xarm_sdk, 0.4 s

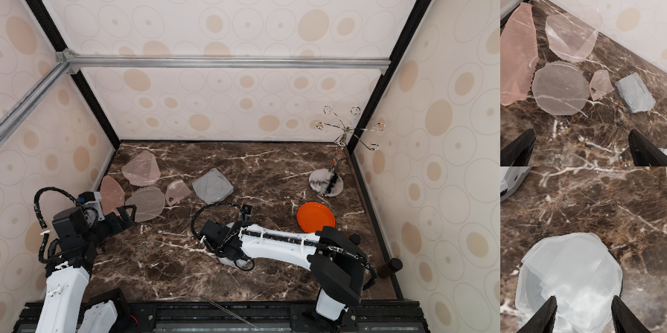R 221 -56 91, 51 -11 -85, -22 -98 0, 50. L 272 336 167, 83 -11 -54, 16 -89 43, 94. Camera -114 -64 893, 63 -2 -78, 0 -100 2
right.set_servo_cartesian([220.7, -55.7, 91.2, -179.7, -31.5, -12.8])
right.set_gripper_position(427)
left.set_servo_cartesian([271.5, 335.5, 166.6, 141.5, -46.3, 40.3])
left.set_gripper_position(802)

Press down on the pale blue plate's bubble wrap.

right.set_servo_cartesian([190.4, -34.6, 88.5, -178.2, -43.0, -7.2])
right.set_gripper_position(247)
left.set_servo_cartesian([241.5, 268.4, 155.4, 134.7, -32.9, 45.5])
left.set_gripper_position(814)
